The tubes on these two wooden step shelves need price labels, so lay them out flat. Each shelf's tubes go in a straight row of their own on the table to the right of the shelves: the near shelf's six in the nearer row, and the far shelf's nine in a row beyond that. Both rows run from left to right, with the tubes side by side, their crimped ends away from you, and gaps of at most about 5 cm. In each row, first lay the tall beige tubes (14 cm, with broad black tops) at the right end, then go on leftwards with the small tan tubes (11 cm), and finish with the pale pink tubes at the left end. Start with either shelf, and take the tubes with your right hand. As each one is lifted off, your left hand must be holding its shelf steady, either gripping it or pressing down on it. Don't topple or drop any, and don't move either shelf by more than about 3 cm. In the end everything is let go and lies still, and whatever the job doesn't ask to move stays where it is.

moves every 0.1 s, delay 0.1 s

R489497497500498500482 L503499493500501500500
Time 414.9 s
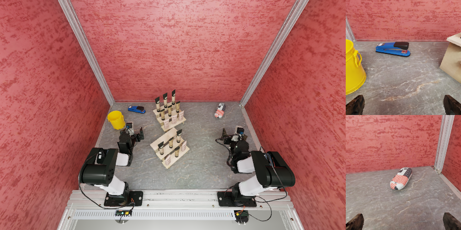C551 R594688374510508599599503490095 L437693378499523597600498502095

R478495493499496500482 L505498486499503500500
R467491489499491499469 L507496478499507501493
R462489486498488499478 L511492474499511501493
R462492486496486498482 L513492472497515502493
R460497486494484497493 L513496471495517503500
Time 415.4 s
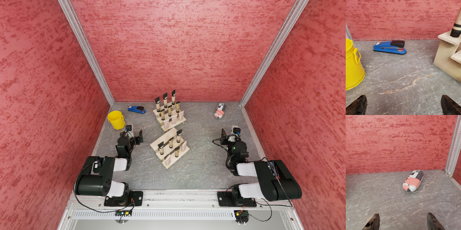C551 R582681371498506600600503502053 L439690370506523597600499495087

R458501486492483496500 L514500470494519503494
R456502486491482496500 L517506468492521503495
R455499486492482496500 L519509467490522503494
R456494488493482496500 L520509466490523503500
R456492489494481496500 L522509465490523502494
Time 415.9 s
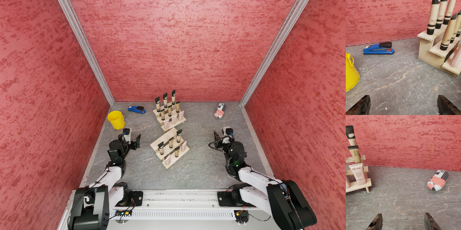C551 R566679364476512596597500524050 L442685360523526594597502475079

R456491488495481497500 L522509465490523502500
R455491487495481497500 L524507465490524502500
R454489486495481497500 L523503466491524502500
R454487487496481497500 L525499467493524502500
R455485487497481498500 L526498467494523501500
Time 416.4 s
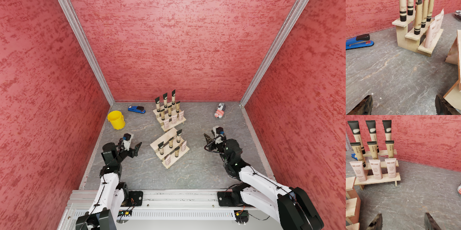C551 R551677360456519588589499545050 L447687350541534585590502456075

R455487486497481498500 L527499466494523501500
R457489486497482498500 L525499468494522501500
R468493490498486498500 L520498475496517500500
R472494491498488498500 L518497479497515500500
R475494492499490499500 L516497482498513499500
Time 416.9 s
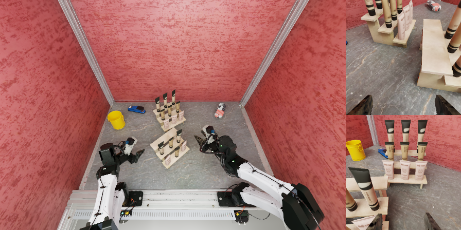C551 R536674355439524576578500562050 L454687340557541571578500437075

R474492492500490499500 L515495485499512499500
R477491494500491500500 L514493487501510499500
R483491496501493500500 L512492490501508499500
R485492497501494501500 L511492491501507499500
R486493497502495501500 L510491492501506499500
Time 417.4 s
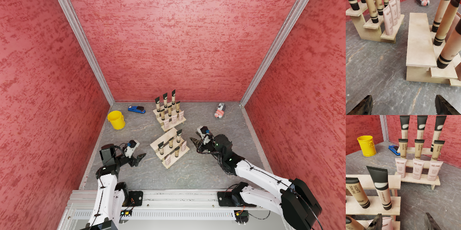C551 R529674352433527569572500570050 L457689336563544565572499431075

R485493497502495501500 L510491493502506498500
R485491497502495501500 L510490494502506498500
R485488498503496502500 L510491494502505498500
R486486499503496502500 L510492493501505498500
R489487500504497503500 L508493494501504498500
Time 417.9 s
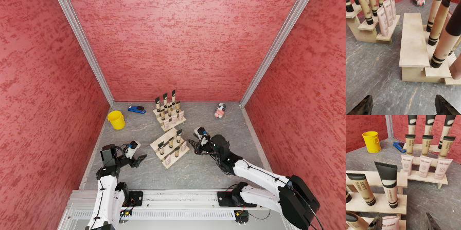C551 R526676350431530566569500572050 L459688335564543563570500429075

R492486502504498503500 L506495496500503498500
R493486502504498503500 L505495496499503498500
R493486501504498503500 L505495497500503498500
R493486501504498503500 L505495497500503498500
R494486501504498503500 L505495497500503498500
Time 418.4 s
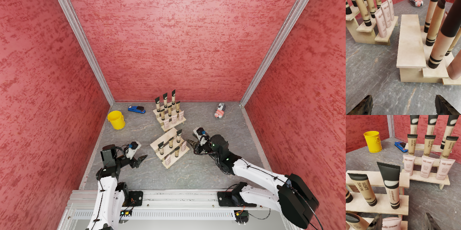C551 R525676350430529565568500573050 L459688334565543563569500428075

R494487501503499502500 L504495497500503498500
R496490501502499502500 L503495498
R498495500 L502495499
L501497500
R501502500
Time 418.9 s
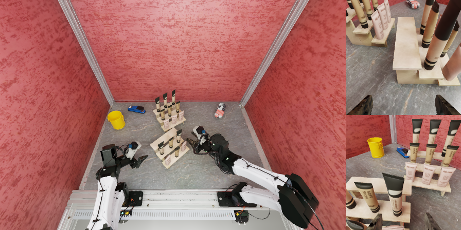C551 R523673351428526565567500574050 L460687333567542561568499426075

R501502500
R501502500
R501502500
R501502500
R501502500
R501502500
R501502500
R501502500
R499503500 L504503505
R497503500 L510505509
R495503500499502499500 L513508513
R494502500500503499500 L511511516500497501500
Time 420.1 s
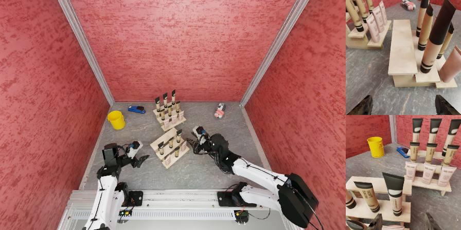C551 R523673351428526565567500574050 L464686334570541558564499423075

R493500500500505499500 L508514518499494501500
R495499502500507500500 L508514519499494501500
R495497504499509500500 L505512517500493501500
R496497505499510500500 L502509515501493501500
R496497505499511500500 L498507512502493501500
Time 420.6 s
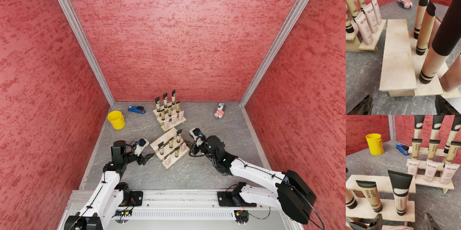C551 R519674349432528567570499571050 L470690339571543556563497423075

R498500505498512499500 L498506510502494501500
R499501505497512499500 L498507508501495501500
R499501505497513499500 L499509506500496501500
R499502505498513499500 L498509505500496501500
R499503504498513499500 L499509504500496501500
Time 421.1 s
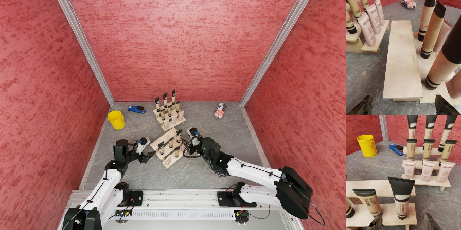C551 R516674350439530574577500564050 L471690341570543558565498424075

R500503504498513498500 L499510504500496501500
R500501504498512499500 L500510504500496501500
R500500504498511499500 L500510504500496501493
R500502504498511499500 L500509503500496501493
R499503503498510499500 L500509502500496501493
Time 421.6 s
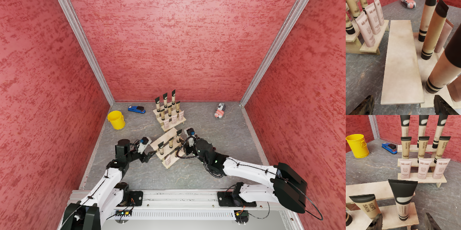C551 R515675350447532579583500556050 L472691342570543558564498424070

R499503502498508499500 L500509502500496501500
R499502502499507499500 L499509502500496501495
R498501502499506499500 L497508502500496500500
R499501502500504499500 L496508502500496500495
R500501501500503499500 L496508501500496501500
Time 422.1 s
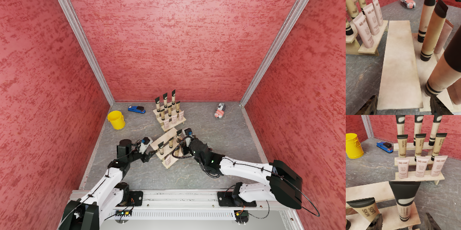C551 R513676350452534581586499551050 L473692342570543558564499423062

R502500501 L496508501500496501494
L497508501499496501500
L498506501499497500485
L499503500500498500487
L500503499499500500492
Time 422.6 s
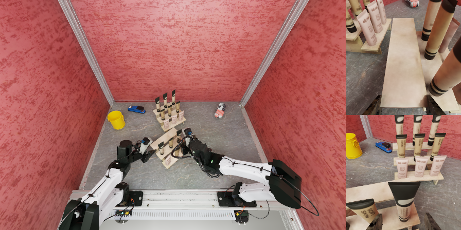C551 R513676351454534582587499549050 L473693343567543560567499426051

L500503499499500500492
L499503499499500500492
L499503499
L500503499
L500502499
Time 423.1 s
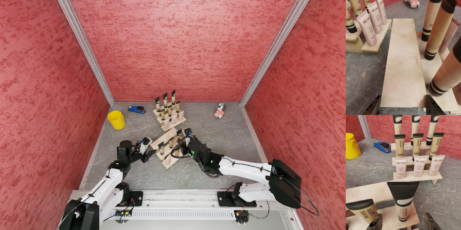C551 R513676351455534582588499548050 L473693343568542560567499426051

L499502499
L499502499
L500502499
L500502499
L500502499
L500502499
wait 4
R496502506 L500501500
R494505512499500501500
R491507517
R490505520
R492501519501500503500
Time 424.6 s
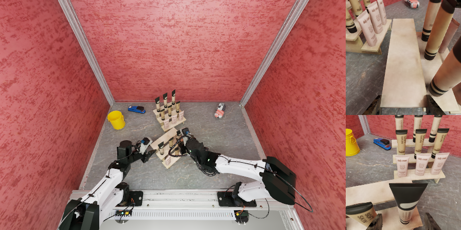C551 R510680354456537582587498548050 L473693343568542560567499426051

R493497516502500503500
R495495511502499503500
R496495508502499503500
R498495507502500502500
R499496506
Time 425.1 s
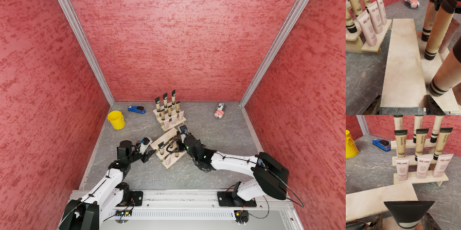C551 R508681357455537582588499548050 L473693343568542560567499426051

R500496505
R501496505
R501497505502500502492
R501498504502500501492
R500499502501499501480
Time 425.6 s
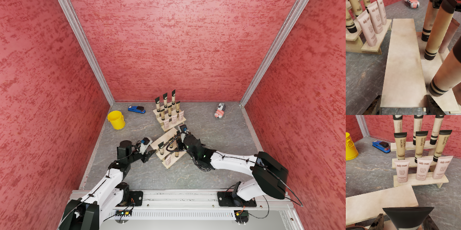C551 R508680358455535582588500548044 L473693343568542560567499426051

R500501500500499500484
R501502500500499499491
R501502500500500499491
R501502499500500499491
R501498499
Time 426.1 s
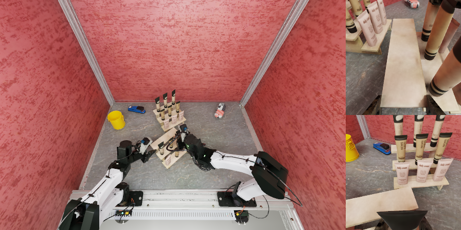C551 R508679359454534582587500549035 L473693343568542560567499426051

R501495499
R501494499
R502492498
R502489497
R503486496
R503484495
R503483496
R502483498
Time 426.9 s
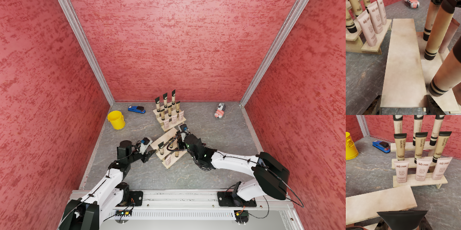C551 R509679358455536582587499549035 L473693343568542560567499426051

R501484499
R500485499
R500485499
R500484499501501503490
R501486500502501503490
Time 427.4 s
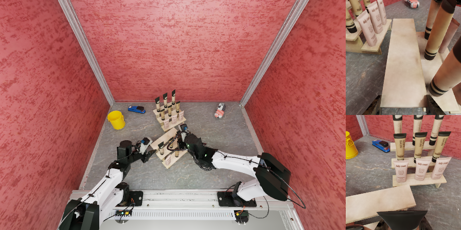C551 R509678358455536582587499549035 L473693343568542560567499426051

R501491500
R501498500
hold
hold
hold
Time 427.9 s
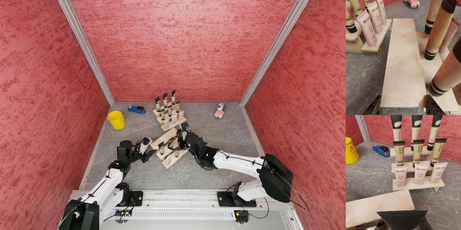C551 R509675358455534583588500548035 L473693343568542560567499426051

hold
R500491504
R501480509 L500501500
R508469513
R515464513
R529470509
R535480503498498497490
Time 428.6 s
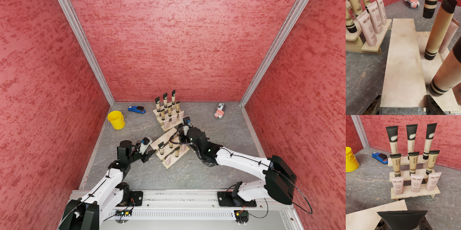C551 R513663363456531584589502546035 L473693343568542560567499426051

R539493496497497496490
R540501493497496496490
R540512489496495495490
R540521487495495495490
R538525485490496494490
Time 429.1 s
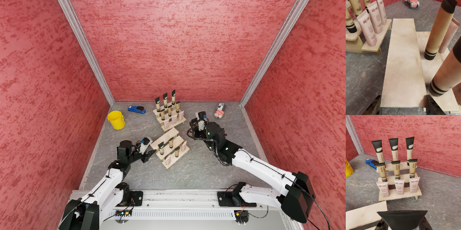C551 R529656363457529585590502544035 L473693343568542560567499426051

R537526484487497494490
R537527483481498493490
R538531482477499492490
R537533481473500492490
R536529479473500493490
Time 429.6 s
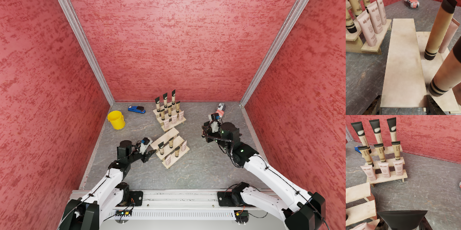C551 R547660359463544582592503540035 L473693343568542560567499426051

R535528477473500493490
R536530475472500494490
R535531474472500494490
R534533474471500495490
R532535473471499495490
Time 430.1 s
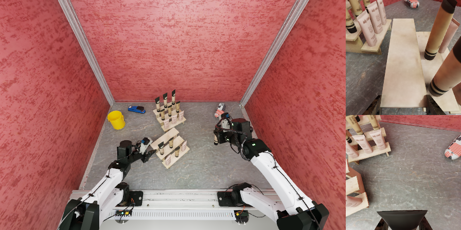C551 R563666355473567569595506531035 L473693343568542560567499426051

R531535473471499496490
R530534472471500496490
R530533472471500497490
R529532472472500497490
R529532472472500498490
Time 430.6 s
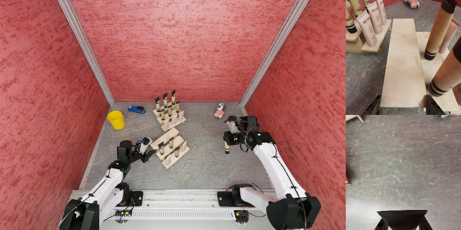C551 R579676350484587547598507521035 L473693343568542560567499426051

R528532472472500498490
R528532472472501498490
R528533472472501498490
R528533471472502498490
R527533472472503498490
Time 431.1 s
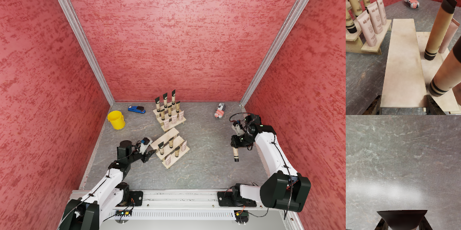C551 R594688344492598518599505512035 L473693343568542560567499426051

R527533472473503498490
R525534473473503498490
R524535473472503497490
R521537474472504497490
R518536474473504498490
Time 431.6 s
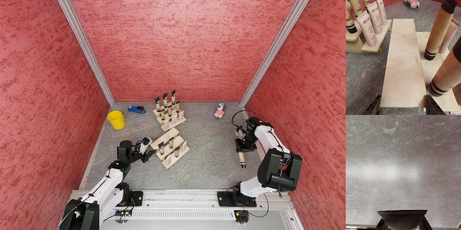C551 R604700340499600494600501505035 L473693343568542560567499426051

R511526477479504499490
R507522481483503500490
R504519483486503500490
R503520483487503501490
R502520482487504502490
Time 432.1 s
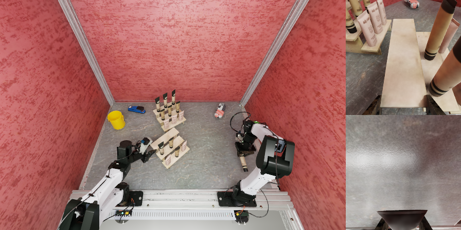C551 R609711339503597476600497503035 L473693343568542560567499426051

R500514481488503502490
R497513480489503503490
R496512480490502503490
R495513479490502504490
R494515477489502504490
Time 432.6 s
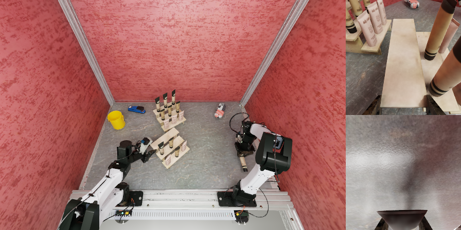C551 R611715340505597477600495501035 L473693343568542560567499426051

R493516474488502505490
R493516474488502505490
R493512475489502505490
R493509475489502505490
R493507475489502505490
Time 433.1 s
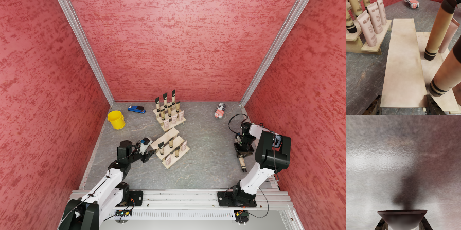C551 R611718340505597476600495501035 L473693343568542560567499426051

R493506475489502505490
R493507475489502505490
R493506475489502505490
R493506477489501504490
R493503483492501504490
R495500490495500502490
